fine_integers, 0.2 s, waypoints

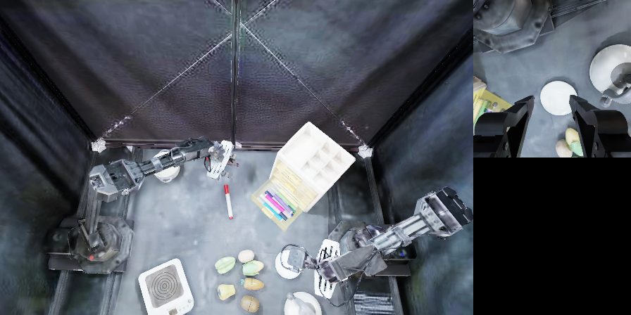R -82 -284 193, 11 -10 -99, -96 26 -13, 42. L 286 4 86, 2 -35 -94, -92 37 -16, 41. Camera -171 4 1134, 44 -2 -90, 2 -100 3
-8236,-28436,19298,-18753,24745,-2308,4156,28634,390,8603,16071,-24459,4564,4142

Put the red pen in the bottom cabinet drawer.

-8234,-28439,19284,-18741,24754,-2306,4200,30375,3267,8144,16969,-23787,3671,4216
